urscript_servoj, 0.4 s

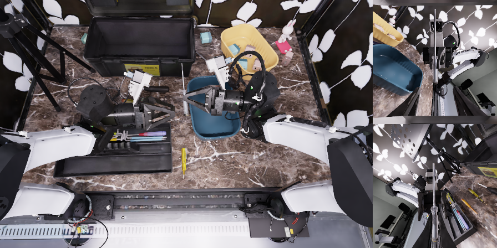R joints 24 89 35 54 -62 49, 271 -22 220, 8 100 0, 64 -5 -76, 11. L joints -26 87 27 62 60 -49, 241 26 198, 7 -100 0, -65 -4 76, 62. Camera 0 0 700, 38 -3 -93, -1 -100 3
servoj([0.4192, 1.5603, 0.6126, 0.9411, -1.0820, 0.8567]) # right
rq_move(226) # right
servoj([-0.4475, 1.5194, 0.4632, 1.0750, 1.0557, -0.8473]) # left
rq_move(86) # left

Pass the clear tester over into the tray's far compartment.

servoj([0.4713, 1.5399, 0.6804, 0.9556, -1.0597, 0.8638]) # right
rq_move(255) # right
servoj([-0.4994, 1.5139, 0.5284, 1.1039, 1.0159, -0.8660]) # left
rq_move(84) # left
